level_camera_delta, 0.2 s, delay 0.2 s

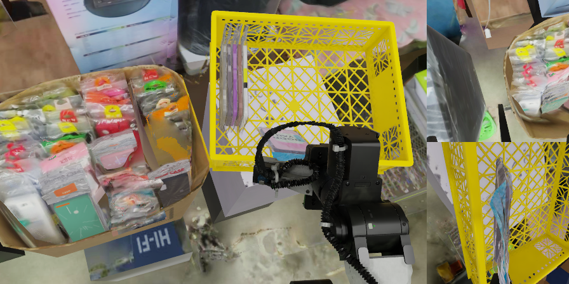R 223 720 197, 2 83 56, 2 -56 83, 1. L -447 622 204, 1 90 44, 100 -3 4, 94. Camera 911, 7 95 30, 100 -7 0

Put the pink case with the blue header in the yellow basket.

R500497506510500500499 L500500500
